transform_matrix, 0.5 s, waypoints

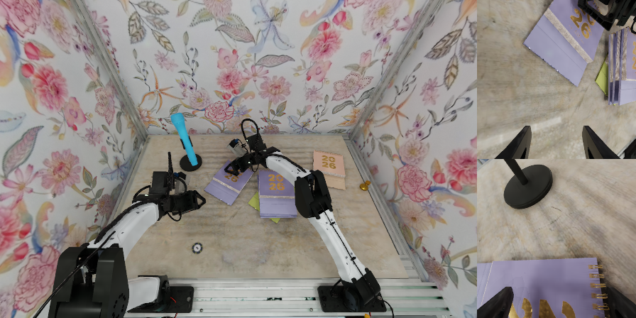R 532 89 27, 21 74 -63, 82 -49 -30, 90. L 299 212 95, 40 -52 -75, 0 -82 57, 50. Camera -61 60 798, 64 0 -77, 0 -100 0
right matrix: 0.536 0.817 0.212 0.532 0.454 -0.491 0.743 0.089 0.711 -0.302 -0.634 0.027; gripper: 0.090
left matrix: 0.914 -0.003 0.405 0.299 0.227 -0.824 -0.519 0.212 0.335 0.567 -0.752 0.095; gripper: 0.050

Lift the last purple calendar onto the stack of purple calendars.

right matrix: 0.433 0.901 0.002 0.456 0.585 -0.283 0.760 0.128 0.686 -0.328 -0.650 0.032
left matrix: 0.907 -0.025 0.421 0.315 0.220 -0.823 -0.523 0.211 0.359 0.567 -0.741 0.090; gripper: 0.049
